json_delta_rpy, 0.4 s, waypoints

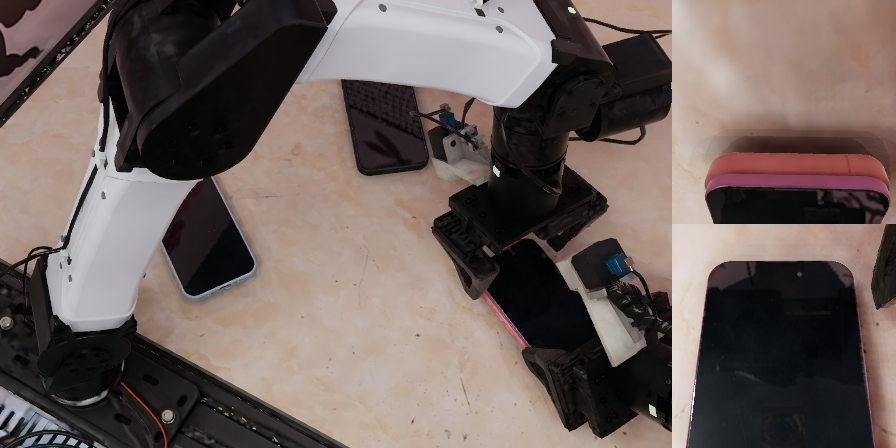R 222 -58 21, 37 64 -67, 86 -51 -1, 74. L 258 14 42, -13 -15 -98, 86 -51 -4, 88. Camera -123 -10 702, 45 24 -86, 47 -88 0

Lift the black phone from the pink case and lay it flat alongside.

{"right": {"position": {"x": 4.4, "y": 2.7, "z": 4.8}, "rotation": {"roll": 0.7, "pitch": -0.8, "yaw": -0.2}, "grip": 0.36}, "left": {"position": {"x": 5.5, "y": -0.7, "z": -1.8}, "rotation": {"roll": -0.8, "pitch": -0.8, "yaw": 0.5}, "grip": 0.97}}
